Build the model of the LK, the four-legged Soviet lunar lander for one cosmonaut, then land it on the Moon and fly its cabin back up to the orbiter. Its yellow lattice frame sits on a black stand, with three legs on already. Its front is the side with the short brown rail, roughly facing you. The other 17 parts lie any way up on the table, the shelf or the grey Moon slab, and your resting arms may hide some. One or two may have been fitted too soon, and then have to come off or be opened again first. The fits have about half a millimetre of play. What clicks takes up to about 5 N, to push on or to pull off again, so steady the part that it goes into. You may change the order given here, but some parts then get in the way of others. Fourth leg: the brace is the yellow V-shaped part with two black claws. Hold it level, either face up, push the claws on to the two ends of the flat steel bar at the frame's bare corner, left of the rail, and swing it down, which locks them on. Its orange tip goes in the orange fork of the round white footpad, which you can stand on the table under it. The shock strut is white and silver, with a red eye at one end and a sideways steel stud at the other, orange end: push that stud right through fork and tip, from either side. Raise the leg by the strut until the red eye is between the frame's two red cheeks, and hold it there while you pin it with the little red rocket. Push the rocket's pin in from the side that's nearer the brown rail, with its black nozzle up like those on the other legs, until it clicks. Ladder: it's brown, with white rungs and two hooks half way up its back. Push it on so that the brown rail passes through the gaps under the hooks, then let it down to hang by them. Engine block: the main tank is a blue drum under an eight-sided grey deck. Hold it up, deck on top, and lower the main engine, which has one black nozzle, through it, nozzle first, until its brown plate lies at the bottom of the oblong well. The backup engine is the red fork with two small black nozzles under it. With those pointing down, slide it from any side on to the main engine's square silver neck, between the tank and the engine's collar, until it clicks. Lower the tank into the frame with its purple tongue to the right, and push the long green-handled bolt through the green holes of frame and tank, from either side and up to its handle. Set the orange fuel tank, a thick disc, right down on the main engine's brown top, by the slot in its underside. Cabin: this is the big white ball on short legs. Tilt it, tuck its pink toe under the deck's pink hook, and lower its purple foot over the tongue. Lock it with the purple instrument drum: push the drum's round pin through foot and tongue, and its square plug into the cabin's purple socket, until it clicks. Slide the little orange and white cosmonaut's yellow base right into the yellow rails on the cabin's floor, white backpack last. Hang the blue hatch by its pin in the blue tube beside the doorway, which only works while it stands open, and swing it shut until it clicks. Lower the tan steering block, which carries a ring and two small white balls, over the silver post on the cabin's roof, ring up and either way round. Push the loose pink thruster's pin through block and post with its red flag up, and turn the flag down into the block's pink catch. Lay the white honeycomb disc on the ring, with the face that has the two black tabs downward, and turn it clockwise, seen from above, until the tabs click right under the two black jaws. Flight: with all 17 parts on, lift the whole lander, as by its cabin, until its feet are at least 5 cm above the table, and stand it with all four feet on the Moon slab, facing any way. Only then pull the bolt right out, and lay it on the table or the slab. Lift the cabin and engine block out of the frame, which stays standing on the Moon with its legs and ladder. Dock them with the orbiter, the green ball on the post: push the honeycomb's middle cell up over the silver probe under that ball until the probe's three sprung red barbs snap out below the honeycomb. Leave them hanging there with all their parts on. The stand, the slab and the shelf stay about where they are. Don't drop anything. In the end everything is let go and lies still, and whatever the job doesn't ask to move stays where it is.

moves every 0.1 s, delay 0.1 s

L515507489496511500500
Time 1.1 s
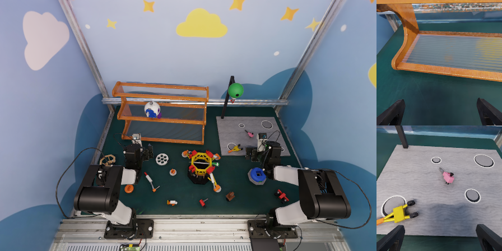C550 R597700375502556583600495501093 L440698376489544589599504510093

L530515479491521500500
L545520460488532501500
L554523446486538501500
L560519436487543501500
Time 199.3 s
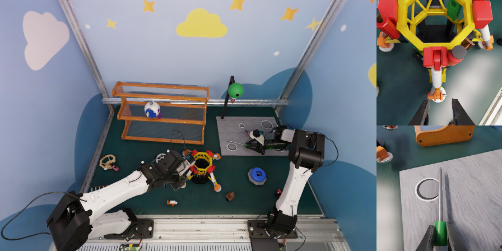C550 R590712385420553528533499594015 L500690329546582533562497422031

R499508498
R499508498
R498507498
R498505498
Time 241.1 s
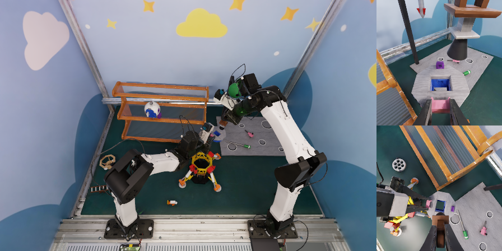C550 R542640379459583538562495578009 L535672374570525567570499428024

R489517524496517501491
R494533511493512499491
R498537509494509498491
R502530509498506498491
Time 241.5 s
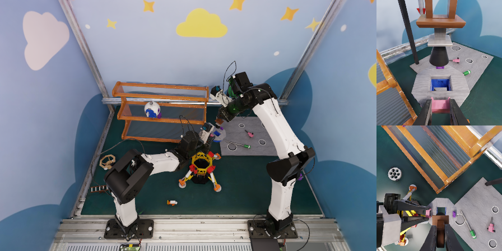C550 R540650381465588533571502571009 L535672374570525567570499428024

R503514508503504499491
R501494509508503501491
R500484511510502502491
R500484511509501501491
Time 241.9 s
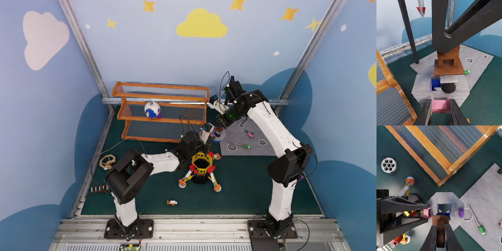C550 R540656380467590530573504569009 L535673374570526567570499428024

R500487511508501501491
R500488511507501501491
R500488511507501501491
R500489511507501501491
R500489511507501501491
R500489511507501501491
R500488511507501501491
R500488511507501501491
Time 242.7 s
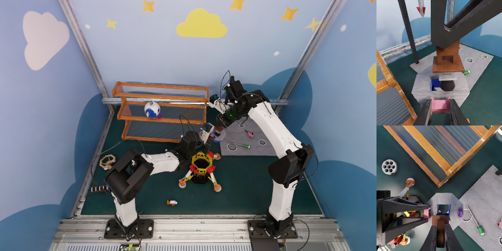C550 R540656380467589531573503569009 L535673374570526567570499428024

R500489510507501500491
R501489509506501500491
R500489509506501501491
R500489508506501501491
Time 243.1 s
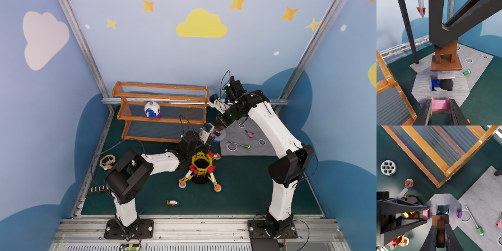C550 R541656380468589531573502568009 L535673374570525567570499428024

R500490508506501501491
R500490508506501501491
R500490507506501501491
R500490507505501501491
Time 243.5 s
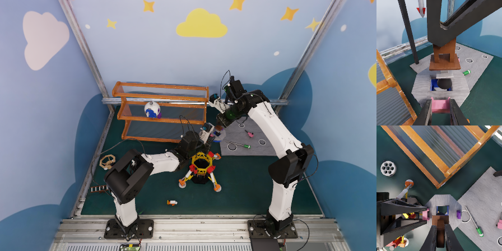C550 R540655381467589532573502569009 L535673374570525567570499428024

R501491506505501500491
R501491506505501500491
R501491506505501500491
R500491506505501500491
R500491506505501501491
R500491506504501501491
R500491506504501501491
R500491506504501501491
R500491506505501501491
R500491506505501501491
R500491505504500501491
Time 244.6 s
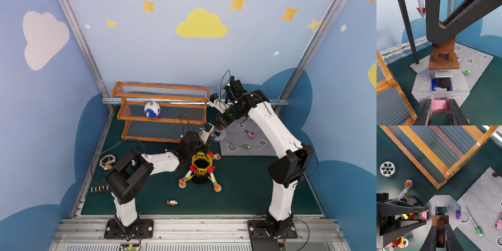C550 R540655381467589533573502568009 L535673374570525567570499428024

R501492505504500500491
R501492505504500500491
R501492504504500500491
R501492504504500500491
R501492505504500500491
R501492505504500500491
R501492505504500500491
R501492504504500500491
R501492505504500500491
R501492504504500500491
R500493504503500501491
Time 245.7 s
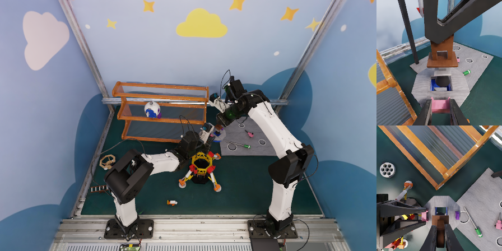C550 R540655381467588534573501568009 L535673374570525567570499428024

R501494504503500500491
R501494504503500500491
R500494503503500500491
R501495503
R501495503
R500495503
R500495503
R501495503
R501495503
R500495503
R500495503
R501496503
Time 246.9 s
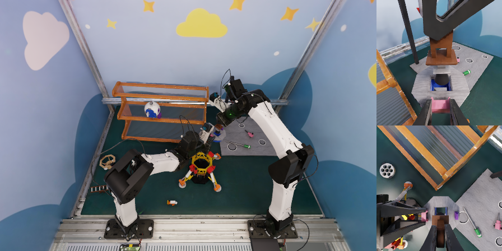C550 R540654382467588534573501568009 L535673374570525567570499428024

R501496503
R501497502
R501497502
R501497502
R501497502
R501497502
R500497502
R500497502
R500497502
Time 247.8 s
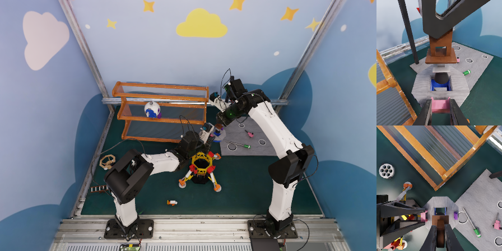C550 R540654382468588535573500568009 L535673374570525567570499428024

R500497502
R499500503502500501491
R499504504502500502491
R499508503
R499512502
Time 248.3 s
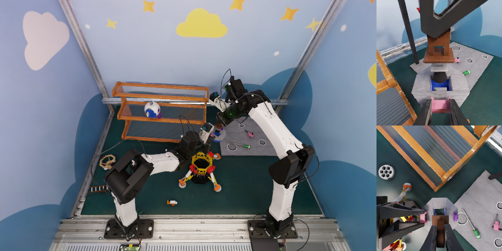C550 R540655382467587536573500568009 L535673374570525567570499428024

R498512502
R498513502
R498511502
R498510501
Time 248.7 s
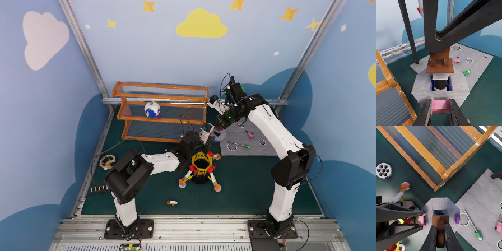C550 R540659382468588535574500568009 L535673374570525567570499428024

R498507502
R498507501500499502491
R499508500
R499509498
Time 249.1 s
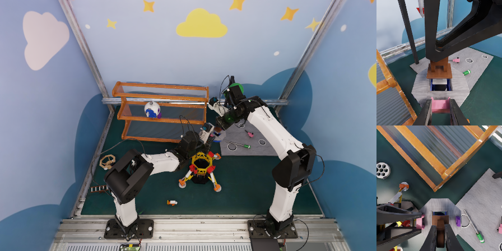C550 R540661382467587536573500568009 L535673374570525567570499428024

R499508498
R498504499
R498501500
R498501499
